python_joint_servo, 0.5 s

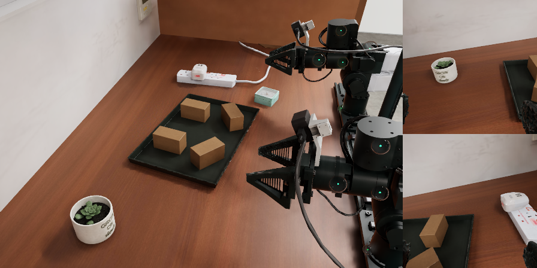R joints 0 1 0 -6 4 11, 245 -259 168, 99 -6 -11, -8 -98 -18, 90. L joints -4 1 1 -6 2 9, 240 221 175, 99 -12 -10, -13 -98 -15, 90. Camera 242 695 571, 17 -79 -58, -98 -21 0
right.servo_j([0.005, 0.012, 0.004, -0.098, 0.075, 0.194])
right.gripper.move(0.090)
left.servo_j([-0.069, 0.019, 0.026, -0.110, 0.037, 0.156])
left.gripper.move(0.090)

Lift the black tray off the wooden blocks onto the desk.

right.servo_j([0.007, 0.575, 0.103, 0.162, 0.063, 0.217])
right.gripper.move(0.075)
left.servo_j([-0.243, 0.788, 0.155, 0.311, -0.123, 0.038])
left.gripper.move(0.075)
